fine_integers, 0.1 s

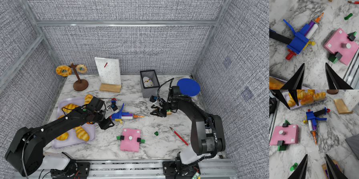R 309 -162 123, 17 73 -66, 98 -22 0, 44. L 243 98 97, 19 -48 -86, -82 -55 12, 49. Camera -128 -44 878, 63 -1 -78, -1 -100 0
30860,-16194,12256,-19288,-15475,-8754,4358,24262,9836,9721,24309,-12428,5714,4890

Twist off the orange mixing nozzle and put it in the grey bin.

30940,-16009,12811,-19009,-15472,-8860,4355,26819,9748,10143,26257,-9619,5529,4984
